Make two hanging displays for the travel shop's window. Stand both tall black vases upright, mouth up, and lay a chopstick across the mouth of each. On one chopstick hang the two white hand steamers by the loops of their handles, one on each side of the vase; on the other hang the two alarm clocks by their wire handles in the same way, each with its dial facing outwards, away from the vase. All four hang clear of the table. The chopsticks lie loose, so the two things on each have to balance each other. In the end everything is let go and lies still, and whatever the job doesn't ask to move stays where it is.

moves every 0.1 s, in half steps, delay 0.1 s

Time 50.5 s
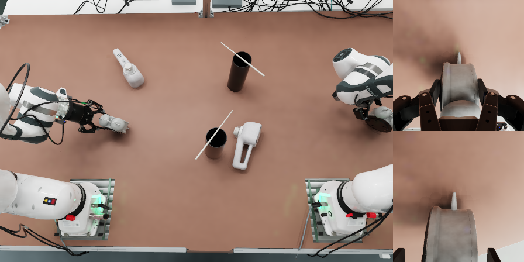C572 R694741350568563462561480576084e646601307 L399744342560580502527478594060e378591280

R508520502
R508520502
R506518501
R503512505
R500506508
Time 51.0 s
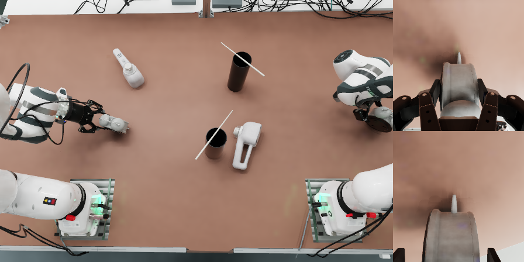C572 R695743349567563461563479575084e647602308 L399744342560580502527478594060e378591280

R497500512
R498498510
R499496506
R502496500
R503496497
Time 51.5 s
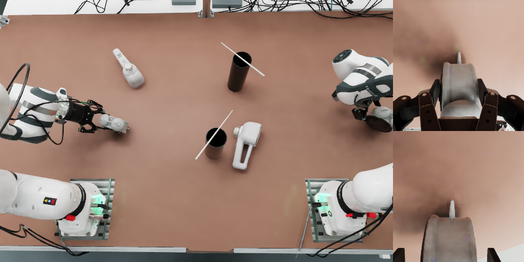C572 R695744350567563462563479575084e647603309 L399744342560580502527478594060e378591280

R501496496
R501496496
R501496496
R500498498
hold
R498498500500498500460
R498498500500498500460
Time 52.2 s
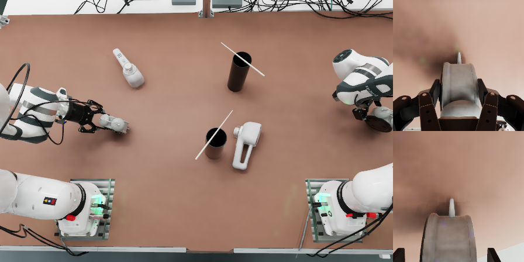C572 R695744350567563461563479575084e647603309 L399744342560580502527478594060e378591280

R498498500500498500460
R500498498500500500460
R500498498500500500460
R500498498500500500460
R500498498500500500460
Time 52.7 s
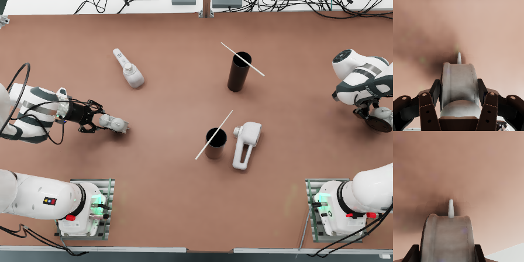C572 R695744350567563461563479575060e647602309 L399744342560580502527478594060e378591280

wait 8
R500488498 L500488500
R500478498 L500476500
R500464498 L502458500
R500450498 L502440500
R490440500500502502490 L514420511502494499490
R477434501500504502490 L527402525503490495490
R452440501499512506490 L548392542506484493490
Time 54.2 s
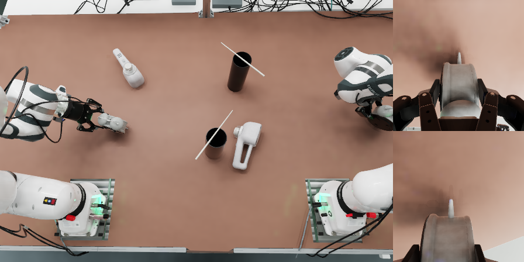C572 R696740351568562461563477574060e647601307 L398742343558582500528481594060e378591277

R430446502497520505490 L563392554506482493490
R409456509496528507490 L583396573503476495490
R397464519496532507490 L600402589503472495490
R380472529496540507490 L620410611503464495490
R369480533496548507490 L633420622503460495490
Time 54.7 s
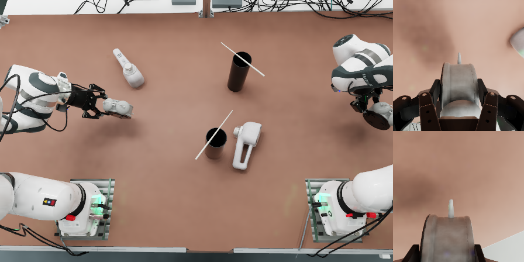C572 R683731351561563452573479564060e644599305 L409728355558581507515481597060e379589269

R355492540497556505490 L643434624501456494490
R346502544497562505490 L645448625499456494490
R341508547494566507490 L647466625497454493490
R339510546494568507490 L649476628497454493490
R341508549494568507490 L652484629497452493490
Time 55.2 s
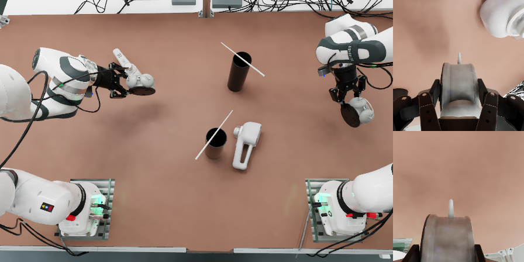C572 R657728355538565434592482535060e641604311 L435719376556580521489482598060e386590275

R341506549494570507490 L654486629497452493490
R339502548494570507490 L656488630500452492490
R339500548494568507490 L658486630500452492490
R337498548496568507490 L655486625500452492490
R335496547496568507490 L654486621502454492490
